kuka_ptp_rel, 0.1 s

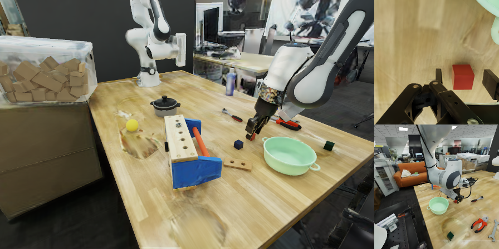R joints -11 33 8 -133 -21 178 11, 551 6 25, 21 3 -98, -5 100 2, 57. Camera 217 594 426, 69 -53 -49, -61 -79 -1

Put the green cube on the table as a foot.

PTP_REL {A1 0.05, A2 -0.03, A3 -0.01, A4 -0.01, A5 0.03, A6 -0.01, A7 0.02}
GRIP(56.5)
